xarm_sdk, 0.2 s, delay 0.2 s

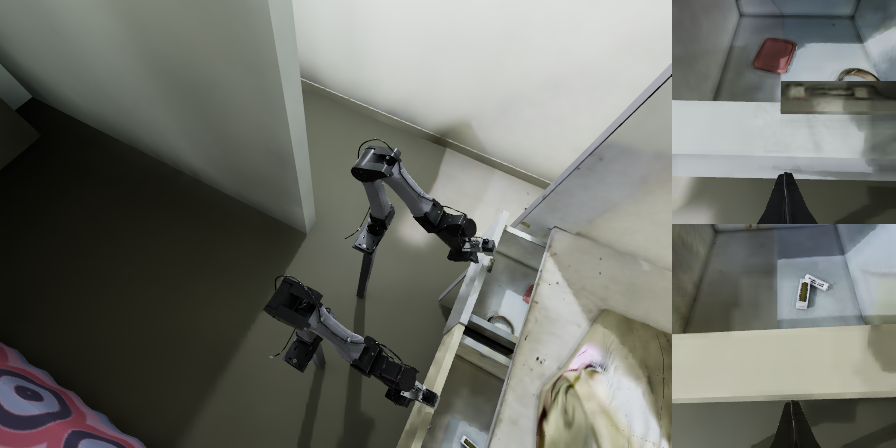R 368 -224 149, 78 0 -62, 0 -100 -1, 0. L 356 244 159, 80 5 -60, 6 -100 -1, 0. Camera 177 -361 1256, -23 39 -89, 86 51 0
right.set_servo_cartesian([368.0, -223.7, 149.3, -179.1, -51.4, -0.8])
right.set_gripper_position(0)
left.set_servo_cartesian([356.3, 244.0, 159.4, -179.3, -53.3, 2.7])
left.set_gripper_position(0)

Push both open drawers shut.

right.set_servo_cartesian([469.3, -220.7, 183.9, -179.5, -68.4, 0.0])
left.set_servo_cartesian([451.7, 244.3, 181.5, -180.0, -68.2, 1.7])
